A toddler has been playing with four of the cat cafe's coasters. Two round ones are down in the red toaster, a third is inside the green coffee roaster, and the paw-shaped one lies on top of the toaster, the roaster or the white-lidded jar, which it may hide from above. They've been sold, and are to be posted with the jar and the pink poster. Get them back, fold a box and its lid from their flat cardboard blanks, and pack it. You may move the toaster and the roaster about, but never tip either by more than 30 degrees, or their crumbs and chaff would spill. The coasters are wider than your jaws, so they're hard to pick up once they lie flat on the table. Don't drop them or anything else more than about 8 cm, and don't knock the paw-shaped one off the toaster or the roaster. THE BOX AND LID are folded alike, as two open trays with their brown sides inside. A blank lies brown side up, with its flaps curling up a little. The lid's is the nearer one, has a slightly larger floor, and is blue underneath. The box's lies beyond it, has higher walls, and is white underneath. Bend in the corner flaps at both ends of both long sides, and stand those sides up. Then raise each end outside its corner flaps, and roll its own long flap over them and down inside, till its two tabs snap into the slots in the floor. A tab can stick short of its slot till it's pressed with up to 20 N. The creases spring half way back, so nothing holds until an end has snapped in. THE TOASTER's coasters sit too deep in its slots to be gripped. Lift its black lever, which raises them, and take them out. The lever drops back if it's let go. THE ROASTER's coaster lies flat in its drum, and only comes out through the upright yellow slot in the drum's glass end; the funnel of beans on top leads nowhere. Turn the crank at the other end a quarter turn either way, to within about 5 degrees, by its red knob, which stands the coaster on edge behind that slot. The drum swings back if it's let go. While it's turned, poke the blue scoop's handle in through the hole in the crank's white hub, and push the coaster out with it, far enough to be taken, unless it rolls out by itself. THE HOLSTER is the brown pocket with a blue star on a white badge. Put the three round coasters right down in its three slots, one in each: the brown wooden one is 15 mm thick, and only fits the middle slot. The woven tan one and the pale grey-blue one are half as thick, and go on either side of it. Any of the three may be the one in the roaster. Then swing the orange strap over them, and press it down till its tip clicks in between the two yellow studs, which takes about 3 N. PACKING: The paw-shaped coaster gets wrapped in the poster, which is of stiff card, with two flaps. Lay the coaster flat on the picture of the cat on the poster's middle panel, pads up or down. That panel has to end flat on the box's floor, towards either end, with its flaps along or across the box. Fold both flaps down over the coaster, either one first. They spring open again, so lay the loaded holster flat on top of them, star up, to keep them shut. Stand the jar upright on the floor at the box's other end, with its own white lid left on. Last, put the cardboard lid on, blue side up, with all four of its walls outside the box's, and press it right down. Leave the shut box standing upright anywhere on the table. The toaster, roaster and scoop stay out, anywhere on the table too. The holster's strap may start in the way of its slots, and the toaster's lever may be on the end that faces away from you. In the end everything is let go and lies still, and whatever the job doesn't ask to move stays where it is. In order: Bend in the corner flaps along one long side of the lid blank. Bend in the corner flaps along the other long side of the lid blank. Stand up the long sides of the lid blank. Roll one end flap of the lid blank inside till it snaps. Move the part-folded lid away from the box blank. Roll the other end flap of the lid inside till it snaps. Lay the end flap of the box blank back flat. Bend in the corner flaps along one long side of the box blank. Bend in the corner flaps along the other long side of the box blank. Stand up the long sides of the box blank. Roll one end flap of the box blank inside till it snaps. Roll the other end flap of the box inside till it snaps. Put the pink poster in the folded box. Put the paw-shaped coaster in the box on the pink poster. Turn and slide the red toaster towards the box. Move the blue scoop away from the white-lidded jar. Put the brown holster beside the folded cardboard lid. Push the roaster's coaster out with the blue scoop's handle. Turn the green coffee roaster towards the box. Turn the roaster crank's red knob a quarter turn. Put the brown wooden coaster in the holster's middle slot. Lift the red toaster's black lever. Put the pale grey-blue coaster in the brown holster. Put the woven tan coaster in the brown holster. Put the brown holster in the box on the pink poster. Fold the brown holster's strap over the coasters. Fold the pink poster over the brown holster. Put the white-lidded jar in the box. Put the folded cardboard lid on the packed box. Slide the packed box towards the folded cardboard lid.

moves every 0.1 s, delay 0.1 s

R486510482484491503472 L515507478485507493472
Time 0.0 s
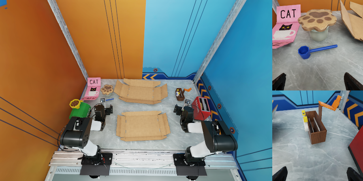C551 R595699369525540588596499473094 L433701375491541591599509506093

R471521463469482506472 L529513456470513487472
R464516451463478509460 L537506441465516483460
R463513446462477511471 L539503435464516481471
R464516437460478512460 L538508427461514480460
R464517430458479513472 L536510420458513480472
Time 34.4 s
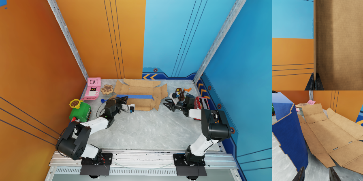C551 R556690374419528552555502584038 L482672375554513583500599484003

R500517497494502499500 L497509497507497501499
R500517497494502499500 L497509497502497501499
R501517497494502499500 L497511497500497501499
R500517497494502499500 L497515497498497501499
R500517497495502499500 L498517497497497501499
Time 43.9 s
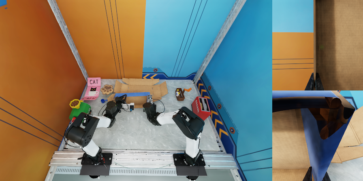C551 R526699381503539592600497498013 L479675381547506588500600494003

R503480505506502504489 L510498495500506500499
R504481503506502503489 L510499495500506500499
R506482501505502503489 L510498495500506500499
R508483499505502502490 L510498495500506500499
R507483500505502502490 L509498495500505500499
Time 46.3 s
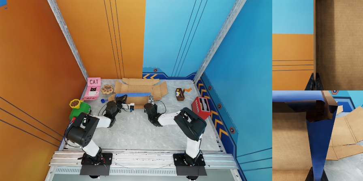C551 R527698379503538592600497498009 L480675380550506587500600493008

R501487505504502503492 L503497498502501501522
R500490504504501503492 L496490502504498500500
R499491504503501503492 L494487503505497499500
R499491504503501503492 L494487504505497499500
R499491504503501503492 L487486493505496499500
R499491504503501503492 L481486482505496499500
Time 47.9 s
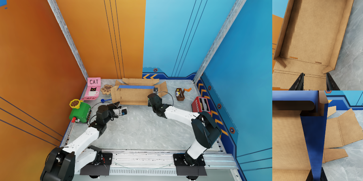C551 R535684380503556583600500496009 L468676360546533582528583451035

R522517468468496500492 L471498485466481475500
R521513468469496501492 L475498485467482474500
R521512467469496501492 L481501485467482474500
R521511466469496501492 L487502486468483475500
R520512465469496501492 L495506488469483475500
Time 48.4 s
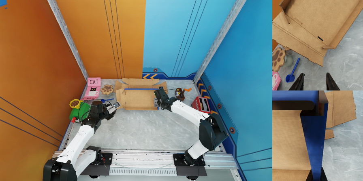C551 R545686372502579561600500497009 L459679354543558569558541430035

R519513464469495501492 L500507491469483475500
R519516464468495501492 L504508493470482476494
R518519463467495501492 L506507497471482476494
R518523463467496501492 L508506499472482476494
R517527462466496501492 L509505500473482476500
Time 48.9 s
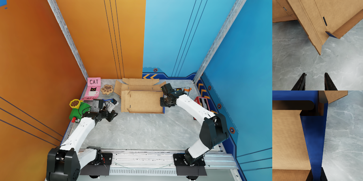C551 R555686365499593537600502497009 L462687347551574545575488435029

R517528461465496501492 L509504501473482477495
R516526462466496502492 L510504503474482477500
R516524462466496502492 L510504504474482477500
R516523460466496502492 L510505504473482477500
R515521460466497503492 L511505505473482477495
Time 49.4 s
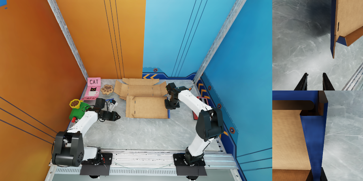C551 R564694357499600507600501497009 L467695343564573522576444467024

R515520460465497503492 L511506505473483477495
R512519462470497502492 L511504508484487484500
R508518464475498501492 L510504512494491490500
R504517466479498501492 L510505514502495496500
R504519466480499500492 L510509514505497498500
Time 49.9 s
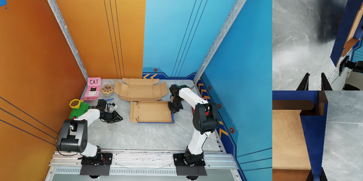C551 R571700352499599484600501497009 L472700341576564510565424500020

R503523468481499499492 L510511514506498500500
R502525470482500498492 L508512515507497500500
R500525475485499498492 L508511517507497501500
R499525478487500498492 L508511517508497501500
R499520480488500498492 L504507517508497502500
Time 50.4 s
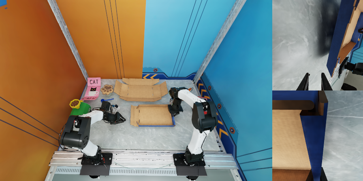C551 R572706348500597477600499497009 L477706341577563508563422502020

R499514481488500499492 L500503516508497502500
R498510480488500499492 L496499516508497502500
R498509480488500499492 L495499514508497503500
R498508479488500499492 L495499513507497503500
R498508479488500499492 L495499512507497503500
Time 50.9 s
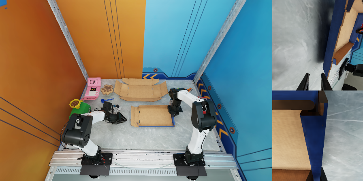C551 R572708348501597477600499498009 L479707343578562510562421501020

R499508479488500499492 L495500511506497503500
R498508479488500499492 L495500511506498503500
R498508479488500499492 L495500511507498503500
R498508479488500499492 L495500511507498503500
R498508479488500499492 L495500511507498503500
R499508479488500499492 L495500511506498503500
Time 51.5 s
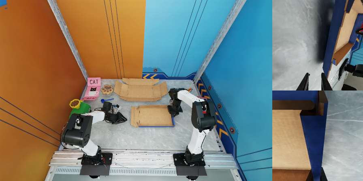C551 R572708348501597477600499498009 L479707343578562510562421502020

R499507480489500500492 L495500511506498503500
R499504483491501500492 L495500509506498503500
R499501486492501500492 L495500509505498503500
R499501487493501500492 L495500509505498503500
R499501487493501500492 L495500508505498503500
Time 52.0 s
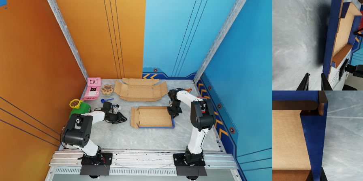C551 R572710346501596473600498498009 L479707343578561511562421501020

R499500488494500500492 L495500508505498503500
R499500488494500500492 L495500508505498503500
R499500488494500500492 L495500508505498503500
R499500488494500500492 L495500508505498503500
R499500488494500500492 L496499507504499503500
R499501489494500500492 L498498506504499502500
R500501491495501500492 L498497504503500501500
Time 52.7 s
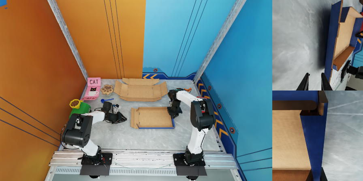C551 R572710345501596470600498498009 L478708344577563513564423500020

R500501494497501500492 L499497504
R500500497 L499497503
R500500498 L499496503
L499497503
L499497503
L499497502
L499497503
L499497503
L499496503
R500500500500500500514 L499497503
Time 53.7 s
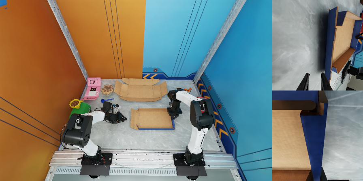C551 R572710343501595468600498497009 L478708345576563513564423500020

R500501500500500500514 L500497503
R500501500500500500512 L499497502
L499497503
L499497502
L499497503
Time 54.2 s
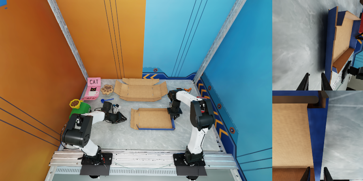C551 R572710343501595467600498497021 L478708345576563513564423500020

R500502500511500500500 L499497502
R499503500522500500500 L499497502
R498500503533500501500 L499497503
R497495514541500501500 L499497502
R496494525546500502500 L499497502
R496495530547501501500 L499497503
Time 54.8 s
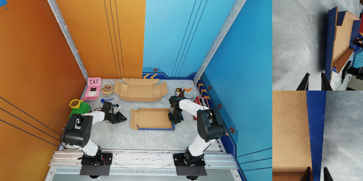C551 R572713335502599488600498498021 L478708345576563513564423500020

R496493532547501502500 L499497502
R495490534548501502500 L500497502
R495488535548502502500 L499497503
R494485536547502503500 L499497503
R494485536544503503500 L499497502
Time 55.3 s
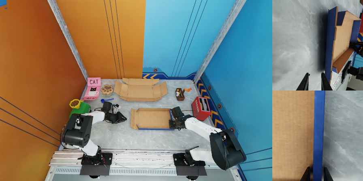C551 R572716334503594533600498499021 L478708345576563513564423500020

R495487531539503503500 L499497502
R497490525534503502500 L499497502
R499493518531503502500 L500497502
R501494511521502500500 L499497502
R502497505512501500500 L499497502
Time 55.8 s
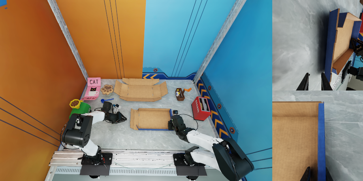C551 R570715342502572570600500496021 L478708345576563513564423499020

R501499502505500500478 L500497502
R500501501502499500478 L500497502
R499502499501499501492 L499497502
R499502499500499501492 L499497502
R499502499500499501492 L500497502
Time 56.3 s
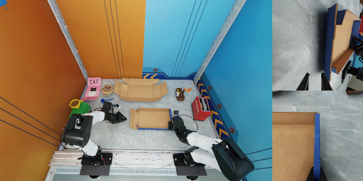C551 R571713344504566575600499495009 L478708345576563513564423499020

R499503498 L499497502
R499503499 L499497502
R499502499 L500497502
R499502499 L500497502
R499502498 L500497502
R499502498 L499497502
R499503498 L499496502
R499503498 L500497502
R499503498 L500497502
R499503498 L499497502
R499503498 L499497502
R499503498 L500497502
R499503498 L500497502
R499503498 L502500513503501500495
R499503498 L504503524504502500495
R499503498 L508509524503501500500
R499503498 L512512519502500500500
R499502499 L514511512
R499502498 L517510509
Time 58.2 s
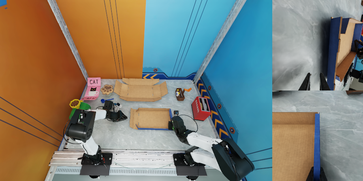C551 R571713344504566575600499495009 L480711349576563514564423497015

R499502498 L516502506499498500516
R499503498 L514495504498497500516
R499504498 L516487504498497500514
R499504498 L519480506500497500506
R499502498 L524476510502497499506
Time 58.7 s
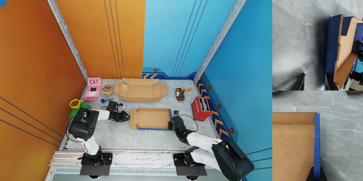C551 R571713344504566575600499495009 L485713349575564513565424499034

R499502499 L528475512503497498500
R499503498 L530481512503497498500
R499503498 L532486511503497498500
R499502498 L531492510502498499500
R499503498 L531498509
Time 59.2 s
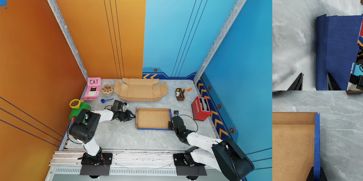C551 R571713344504566575600499495009 L495709349575565514566425499038

R499503498 L524507505499498506500
R499503498 L518515502498498512500
R499503498 L510514502497497512500
R499503498 L507515499497498515492
R498503498 L504517496496499519492
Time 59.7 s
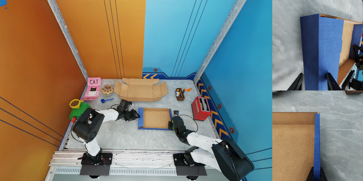C551 R571713344504566575600500494009 L503709350571569515570429496037

R498503498 L502517495496499523493
R498503498 L498518494495499524500
R498503498 L494518494495498525500
R498503498 L494517493496499525500
R498503498 L493517493496499525500
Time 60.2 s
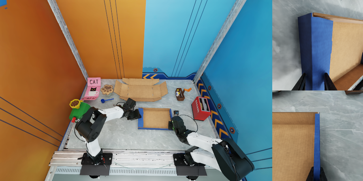C551 R571713344505566575600499494009 L506710350554583516584446496029

R498502498 L493516493496499525500
R498503498 L492515493496499524494
R498503498 L492515493496499524494
R498503498 L492514493496499524494
R498503498 L492514493496498524500
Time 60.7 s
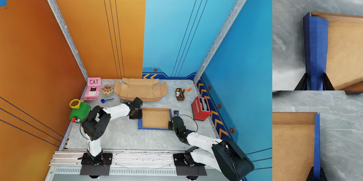C551 R571713344505566575600499494009 L506711350531593517595469496024

R498503498 L492513493497498523495
R498503498 L491513493497498523500
R498503498 L493513494497499521500
R498503498 L495512495497499519500
R498503498 L497511496497499512500
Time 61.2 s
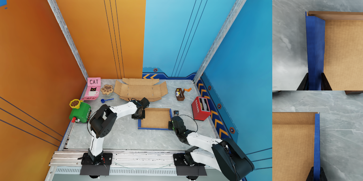C551 R571713344505566575600499494009 L506712350508598518600493495019

R498503498 L500510497497499506500
R498503498 L500509497498499503482
R498503498 L500509497498499502482
R498503498 L500508497498499500491
R498503498 L499508497497499500493
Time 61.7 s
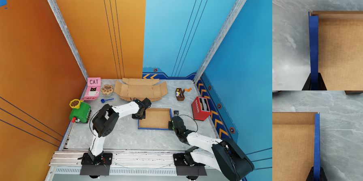C551 R571713344505566575600499494009 L504713350501598519600500495008

R498502498 L498508497497499500493
R498503498 L499508497497499500493
R498503498 L500508496
R498504498 L500508496
R498503498 L500508496
R498502498 L500508496
R498503498 L500508496
R498503498 L500508496
R498503498 L500507496
R498503498 L500507496
R498503498 L500507496
R498503498 L500507496
R498502498 L500507496
R498503498 L500507496
R498503498 L500507496498499500523
R498504498 L500507496498500500523
R498503498 L499506496498499500518
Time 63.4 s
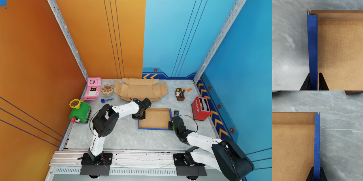C551 R571713344505566575600499494009 L505714349502599517600499495021

R498503498 L498499500
R498503498 L498494504
R498503498 L497493504503499502500
R498503498 L494469502502500502500
R498503498 L491444500501501503500
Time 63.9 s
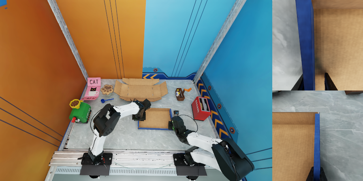C551 R571713344505566575600499494009 L505716347504599514600497495030

R498503498 L489427512503501498500
R498503498 L489415526508501491500
R498503498 L472430541511501487500
R498502498 L458451550512500485500
R498503498 L447467555514500486500
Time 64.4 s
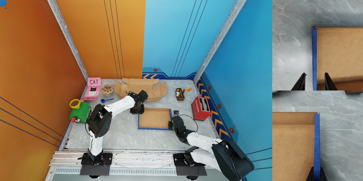C551 R571713344505566575600499494009 L502698356514598516599487497030

R498503498 L445474556516501487500
R498503498 L447471554520503488500
R498503498 L450465555524504488500
R498503498 L448464554526504490500
R498503498 L445464555527503492500
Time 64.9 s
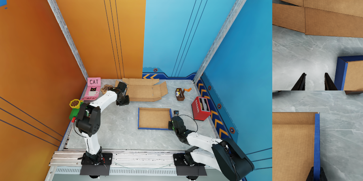C551 R571713344505566575600499494009 L478696376528592528595470501030

R498486498 L443472553528502495500
R498469498 L442478552529502497500
R499456497 L445496540524500501500
R498443501 L448511531520498503500
R498442504 L468510521514499504500
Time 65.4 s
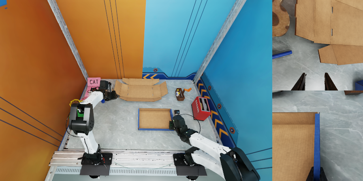C551 R571707341504569572600499496009 L454696393534580550593462498030

R499445503 L484502515510501504500
R499459503 L496486515510502504500
R499467504503500501492 L499480514510502503500
R498476506505500502492 L498482511508501503500
R497477508507500502492 L498484509507501503500
